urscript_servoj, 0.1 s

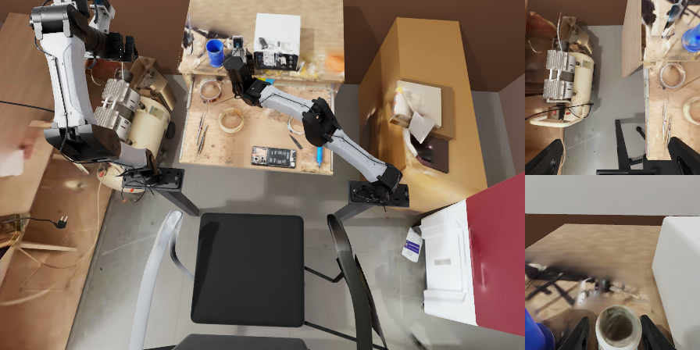R joints 58 169 151 2 50 12, 484 130 112, 98 12 -18, 12 -99 0, 47. L joints 13 77 97 -84 5 11, 277 445 313, 45 1 -89, 0 -100 -1, 95. Camera -267 4 985, 30 1 -95, 7 -100 1
servoj([1.0108, 2.9471, 2.6285, 0.0397, 0.8727, 0.2112]) # right
rq_move(128) # right
servoj([0.2204, 1.3479, 1.7001, -1.4591, 0.0932, 0.1887]) # left
rq_move(0) # left

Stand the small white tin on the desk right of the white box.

servoj([1.0113, 2.9510, 2.6315, 0.0397, 0.8735, 0.2095]) # right
rq_move(129) # right
